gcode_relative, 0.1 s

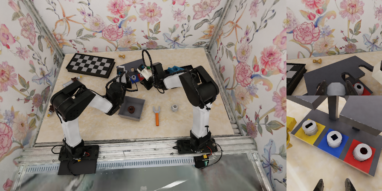R 413 -48 56, 53 55 -65, 72 -70 1, 29. L 400 53 166, 98 -18 2, -18 -98 -1, 27. Camera -183 -39 834, 53 0 -85, -5 -100 -3

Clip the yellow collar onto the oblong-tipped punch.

T1 G91 G1 X0.0 Y0.0 Z0.0 A0.0 B0.0 C0.0 S30.0
T2 G91 G1 X2.2 Y1.3 Z1.5 A0.0 B-0.8 C0.6 S0.0
